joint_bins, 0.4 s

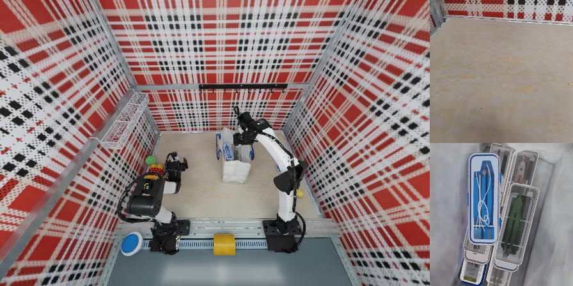R joints 28 116 129 -78 1 19, 412 -88 259, 38 17 -91, 18 -98 -11, 61. L joints -4 90 21 49 -15 -2, 388 321 108, 93 19 -32, 19 -98 -3, 91. Camera -122 58 895, 64 0 -77, 0 -100 -1

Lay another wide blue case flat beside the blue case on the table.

135 140 105 151 133 132 173 128 128 128 128 128 128 255
